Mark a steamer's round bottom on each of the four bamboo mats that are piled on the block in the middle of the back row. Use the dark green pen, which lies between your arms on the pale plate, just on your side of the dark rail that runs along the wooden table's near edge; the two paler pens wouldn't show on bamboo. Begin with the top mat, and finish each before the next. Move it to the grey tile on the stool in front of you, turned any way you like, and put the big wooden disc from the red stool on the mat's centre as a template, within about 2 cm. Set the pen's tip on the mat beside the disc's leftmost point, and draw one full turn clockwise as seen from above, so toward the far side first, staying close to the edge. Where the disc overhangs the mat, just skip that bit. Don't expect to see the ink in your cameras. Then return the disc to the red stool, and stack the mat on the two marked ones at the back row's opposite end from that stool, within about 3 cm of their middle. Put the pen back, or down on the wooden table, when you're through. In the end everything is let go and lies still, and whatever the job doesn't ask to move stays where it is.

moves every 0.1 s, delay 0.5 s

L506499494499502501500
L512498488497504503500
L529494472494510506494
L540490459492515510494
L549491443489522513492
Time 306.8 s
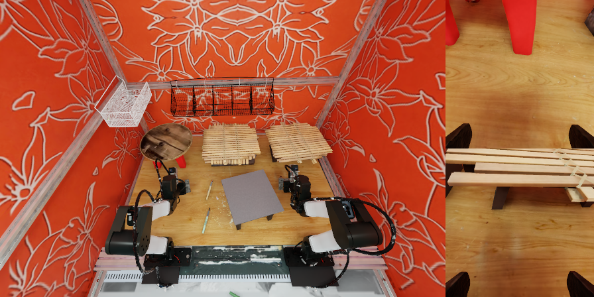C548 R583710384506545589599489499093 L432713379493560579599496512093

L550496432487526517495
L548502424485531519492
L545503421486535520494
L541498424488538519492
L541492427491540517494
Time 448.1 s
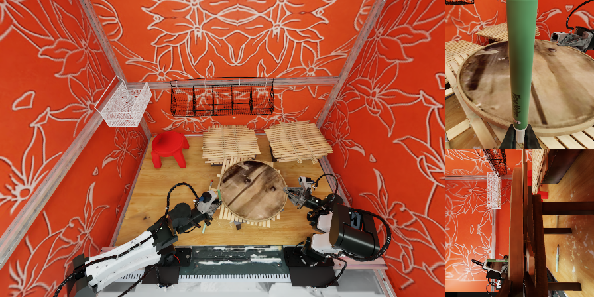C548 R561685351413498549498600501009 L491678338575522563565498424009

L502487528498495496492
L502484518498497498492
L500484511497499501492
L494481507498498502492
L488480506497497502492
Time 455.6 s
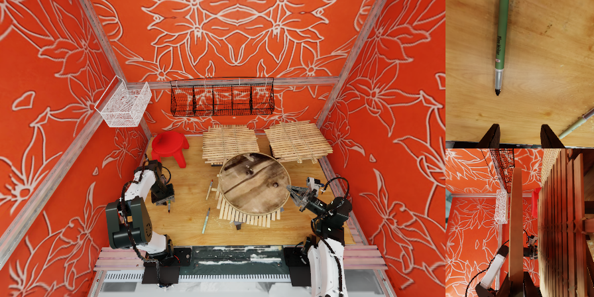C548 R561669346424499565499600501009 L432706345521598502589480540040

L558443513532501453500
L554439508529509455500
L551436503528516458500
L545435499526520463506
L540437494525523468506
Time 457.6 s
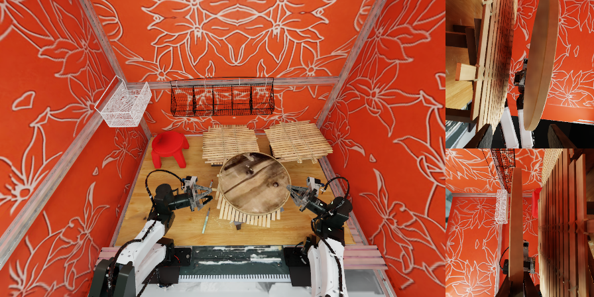C548 R561668346424498565499600502009 L483674341596505526502401510054

L500485500508500498500
L500489500506500499500
L500493501503500499500
L500496501
L500498500
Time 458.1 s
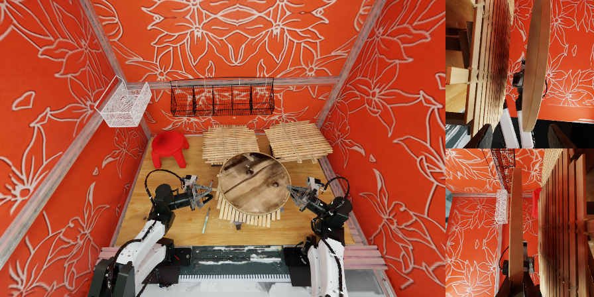C548 R561668346424498565499600502009 L484672341596503527501400505054

hold
hold
hold
L502493504502499500500
L504486508504498499500
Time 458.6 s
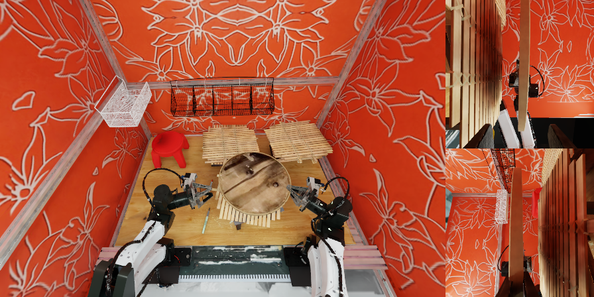C548 R561668346424498565499600502009 L484669341596500527500400500054

L509486510504497499500
L513492512503496499500
L518498512501496499500
L521499513501496499500
L520499511501497499500
L518498509501498499500
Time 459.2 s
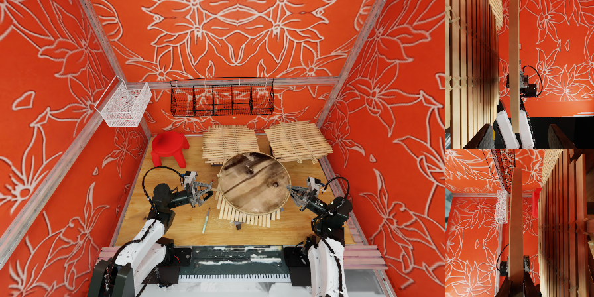C548 R561668346424498565499600502009 L485665342596498527499400496054

L512501506501498499500
L509504503500499500500
L504507501499499501460
L500510499498499501460
R500500500500500500507 L499508500498499501466
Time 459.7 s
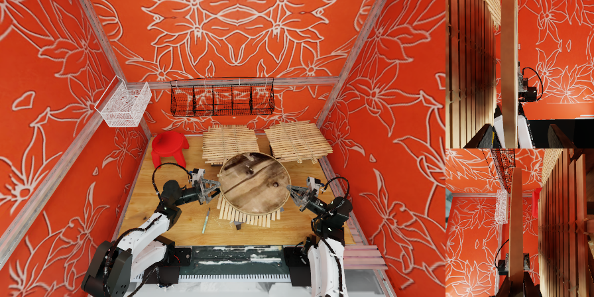C548 R561668346424498565499600502009 L494666345597499526499400498054

L499506499499499500486
R500503500500500499514 L499506499500499500492
R500503500500499499511 L499506499500499500492
R500504500499499499524 L499505499500499500492
R500505500499500500517 L499501499
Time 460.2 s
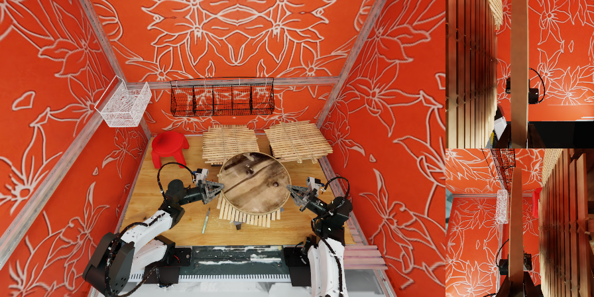C548 R561668346424498565498600501009 L496668345597500526500400500010

R500507498497499501526
R501509498496500502517 L499496499503500499492
R508510498495504502517 L499494499504500499492
R516512498495508502509 L500492499504501498492
R528512502496514502506 L500492499504501498492
